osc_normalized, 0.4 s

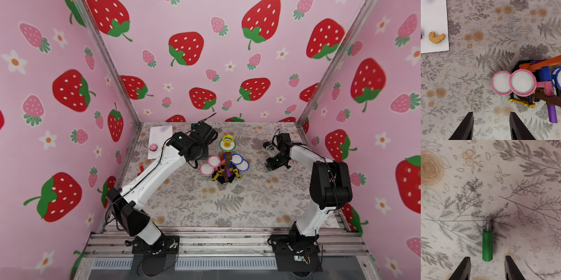R 376 -279 48, 23 11 -97, 44 -90 1, 37. L 317 123 263, 53 1 -85, 3 -100 1, 40. Camera -118 62 886, 63 0 -78, -1 -100 -1

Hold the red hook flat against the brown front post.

[-0.001, 0.000, -0.006, 0.000, 0.004, 0.000, 0.25, 0.017, 0.247, -0.142, -0.025, 0.114, 0.080, 0.17]
